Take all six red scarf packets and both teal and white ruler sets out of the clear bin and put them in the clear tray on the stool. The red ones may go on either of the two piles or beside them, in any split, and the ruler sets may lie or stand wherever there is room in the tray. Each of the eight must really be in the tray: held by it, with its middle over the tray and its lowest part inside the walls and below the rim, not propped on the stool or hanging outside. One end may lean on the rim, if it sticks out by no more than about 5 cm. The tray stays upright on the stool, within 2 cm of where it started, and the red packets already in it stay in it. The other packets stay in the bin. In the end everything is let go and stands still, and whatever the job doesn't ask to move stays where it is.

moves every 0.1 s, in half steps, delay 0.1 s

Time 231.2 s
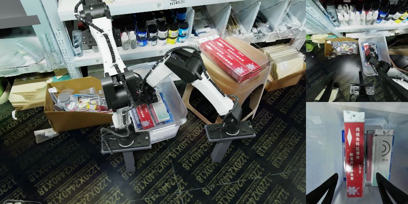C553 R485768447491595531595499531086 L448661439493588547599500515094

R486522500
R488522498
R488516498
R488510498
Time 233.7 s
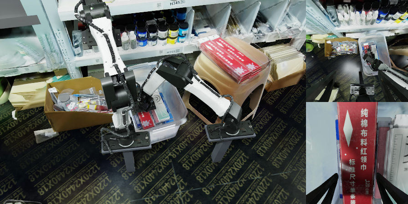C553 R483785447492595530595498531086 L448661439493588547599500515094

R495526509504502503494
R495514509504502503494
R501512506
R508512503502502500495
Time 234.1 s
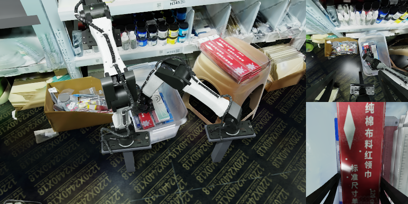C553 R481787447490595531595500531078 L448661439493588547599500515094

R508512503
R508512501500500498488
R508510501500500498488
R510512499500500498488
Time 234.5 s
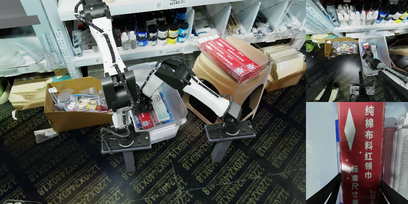C553 R481787448490594532595500530065 L448661439493588547599500515094

R510510497498500498488
R510510497498500498488
R511510495496500497488
R511494495496500497494
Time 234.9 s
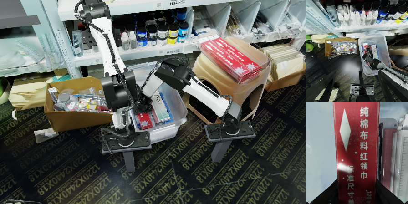C553 R481787448490594533595500530057 L448661439493588547599500515094

R511478495496500497494
R509444495496500497494
R509410493496500497504
R509364495
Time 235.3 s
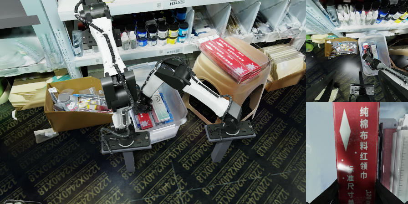C553 R482787447491594532595499530056 L448661439493588547599500515094

R500322500
R485340506501500506500
R493336505503498508500
R516342498
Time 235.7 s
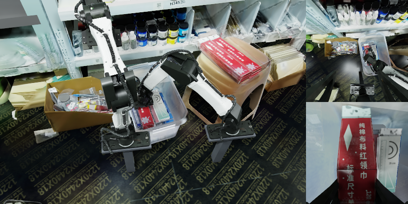C553 R481769448490594533595500530056 L448661439493588547599500515094

R543330494
R531356496
R534352501500494502500
R553356497498488502500
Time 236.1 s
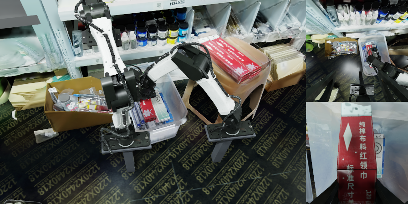C553 R485752448490594533595500530056 L448661439493588547599500515094

R578346489498484498500
R560370490498486500500
R560368492499482504500
R568372487500478502500
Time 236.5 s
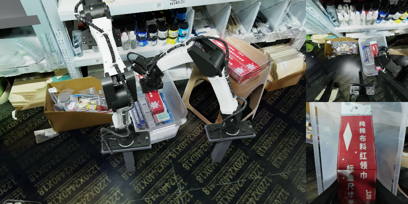C553 R494736448489594532594499534056 L448661439493588547599500515094

R592360481498474500500
R597342483500474502500
R567378485499478504500
R570386479498476502500
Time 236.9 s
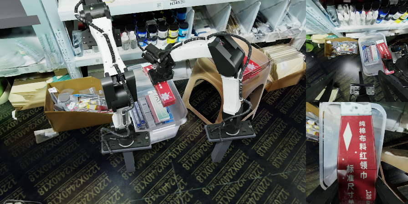C553 R506718449486594532591499541056 L448661439493588547599500515094

R579392473496474499500
R595372471496474499500
R601350474499476504500
R570380476501480506500
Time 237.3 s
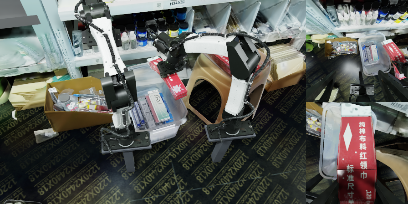C553 R518706447487595528588498548056 L448661439493588547599500515094

R564378473501482506500
R571374472499484506500
R585352472501488506500
R568372475505490509500
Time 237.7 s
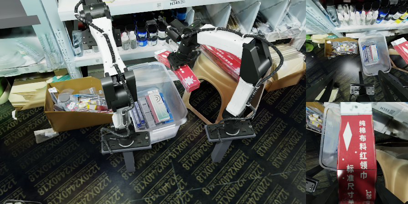C553 R528693448486596526586498551056 L448661439493588547599500515094

R571374466505490509500
R574386460499488504500
R578378460499490506500
R574384464503492506500
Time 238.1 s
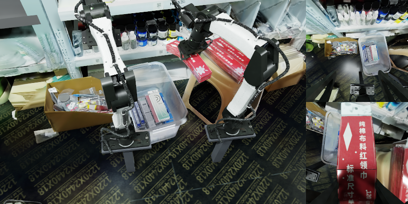C553 R538678449486595527586498551056 L448661439493588547599500515094

R561404456503490506500
R539434453501488506500
R524450455501488508500
R516458460503490508500
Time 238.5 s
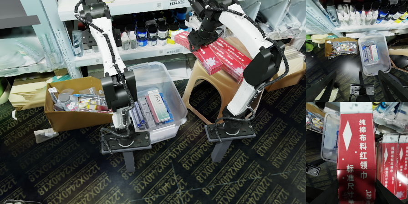C553 R544671448487596526585498552056 L448661439493588547599500515094

R511456465507492511500
R508456469509494511500
R508454473509494511500
R508458475509496511500
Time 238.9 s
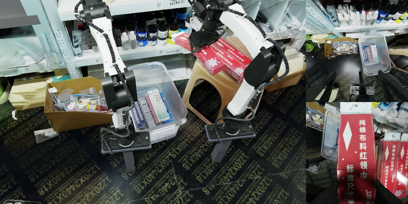C553 R545670446485596525584499554057 L448661439493588547599500515094

R506470483507498507500
R503488490
hold
R495504503
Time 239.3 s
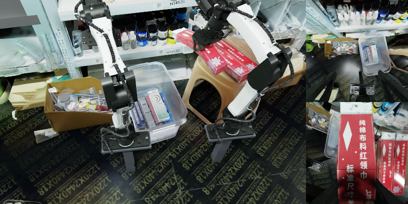C553 R546665443482594528584500555057 L448661439493588547599500515094

R495504503
R497504504
R497504506
R497504506
R497504506
R499504506
R499504506
R499502504
hold
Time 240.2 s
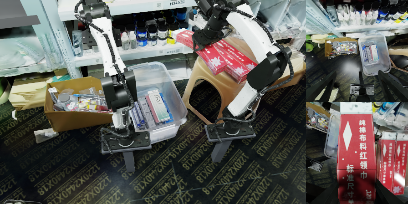C553 R546666443482594527584500555057 L448661439493588547599500515094

hold
R515500510
R530500516
R553500526
R567500530
R554500522500492502500
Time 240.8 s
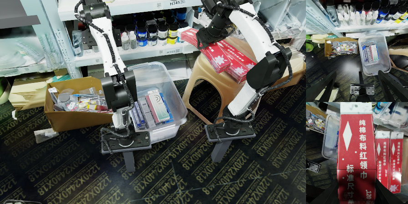C553 R554666448484594529586499551056 L448661439493588547599500515094

R554500520500488502500
R555502522500486502500
R565500525498486502500
R548498519498488502500
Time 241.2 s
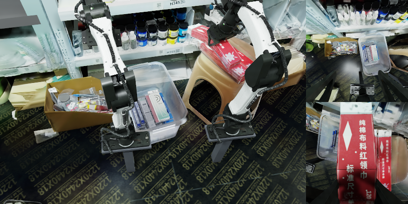C553 R566666453485594529587499549056 L448661439493588547599500515094

R544496516502486502500
R550496515501484504500
R564496521503486505500
R550496517502488502500
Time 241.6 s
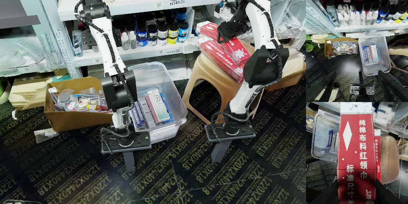C553 R577666458485594531587498550056 L448661439493588547599500515094

R544498516502486502500
R548496519504486503500
R554496522503488505500
R556506520499490504500
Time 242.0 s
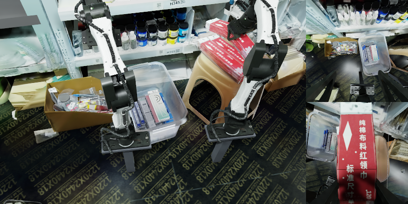C553 R588667463486594532586496550056 L448661439493588547599500515094

R544514518497488506500
R525522510493488507500
R512526504491490509500
R496528497495490507500
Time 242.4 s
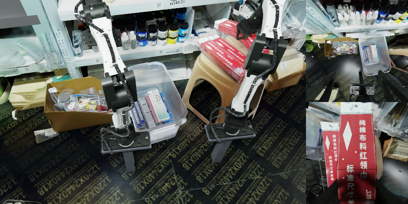C553 R596670466485594530586497552057 L448661439493588547599500515094

R489532494497492508500
R489540492499494508500
R491540493501496506500
R491530495505496505500
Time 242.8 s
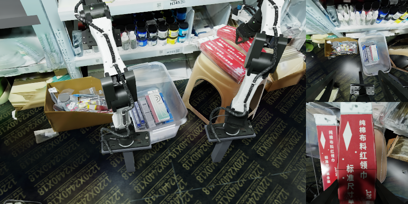C553 R596678466483596523584502554057 L448661439493588547599500515094

R490522497510496503500
R490522497512496504500
R490524497510496503500
R490526497508496503500
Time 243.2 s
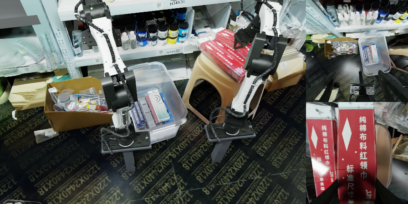C553 R596684465483596524584502554057 L448661439493588547599500515094

R490528499508498503500
R490526497507498505500
R490524497507498505500
R491510495507498505500
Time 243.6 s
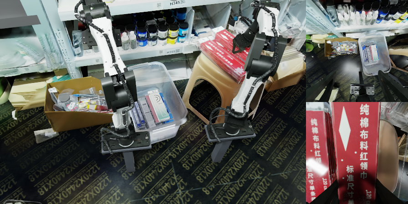C553 R596689465483595525584501554057 L448661439493588547599500515094

R491506493506498503500
R491506493503498505514
R491506493503496505509
R491506491501496504505
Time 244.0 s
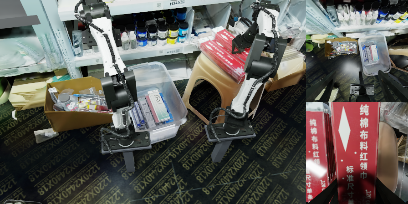C553 R596689466483595528584499554068 L448661439493588547599500515094

R490506486
R492490487
R491472489
R493440489
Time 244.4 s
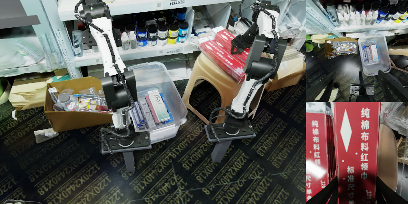C553 R595689466482594529584499555066 L448661439493588547599500515094

R495406491
R490396488
R483414479489500505500
R455448457485500506500
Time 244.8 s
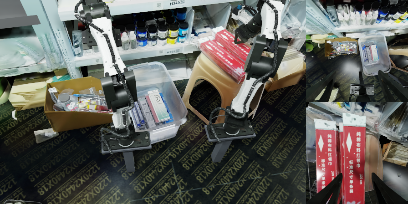C553 R596671468484592536583493555066 L448661439493588547599500515094

R435470444485502506500
R438486449485502506500
R437488443490506503514
R438498439488510502514
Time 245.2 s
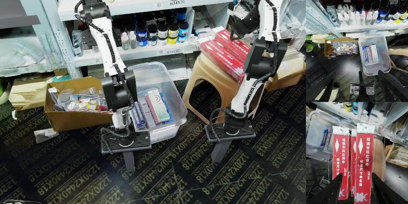C553 R587667463480592534582497557072 L448661439493588547599500515094

R424508437486510500508
R446506452488510498500
R454508455488514496500
R452510453490516497500
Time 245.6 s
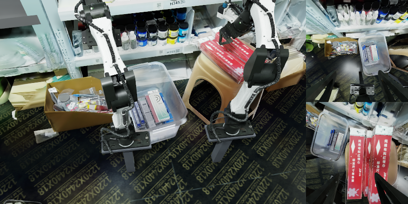C553 R575667456478593531582500558079 L448661439493588547599500515094

R437514447490516497500
R454506457495516495500
R458506468499520496500
R453512473501522494500
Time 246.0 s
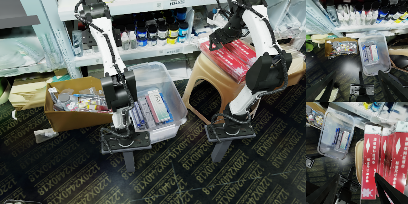C553 R564669448478594527582503557079 L448661439493588547599500515094

R438518469501520494500
R456510482503520494500
R460516496506524497500
R455528504506526497500
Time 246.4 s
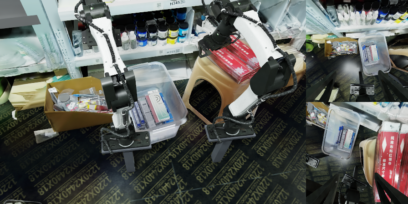C553 R553672442479595524583504555079 L448661439493588547599500515094

R441540502507524495500
R453526507508522497500
R460532523510524497500
R461544533510526497500
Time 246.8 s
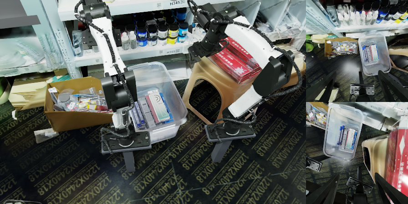C553 R544678439481595525586504552079 L448661439493588547599500515094

R451562533508524497500
R459550535508520497500
R458552541510520497500
R455554544510520497500
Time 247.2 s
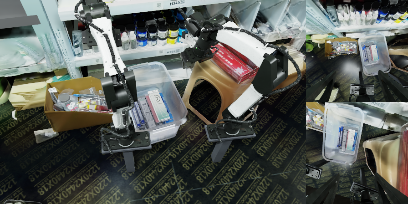C553 R538688440483595525589503546079 L448661439493588547599500515094

R450566541510520497500
R458554539508516497500
R458554539510516497500
R454554542512518498500
